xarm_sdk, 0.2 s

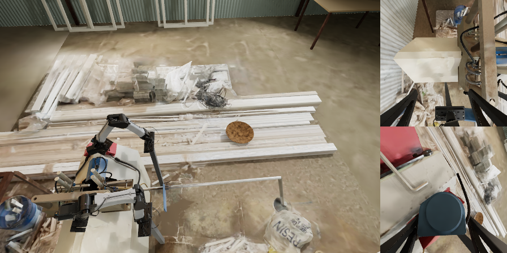R 352 -283 20, 15 -55 -82, -57 -73 38, 85. L 281 356 313, 48 0 -88, 0 -100 0, 95. Camera -273 641 1414, -5 -61 -79, -100 9 0
right.set_servo_cartesian([352.5, -282.8, 19.7, 155.1, -25.1, -26.8])
right.set_gripper_position(763)
left.set_servo_cartesian([281.0, 356.1, 313.1, -179.7, -28.5, -0.2])
left.set_gripper_position(850)

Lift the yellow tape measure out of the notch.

right.set_servo_cartesian([356.4, -281.6, 23.5, 156.6, -26.3, -27.0])
right.set_gripper_position(759)
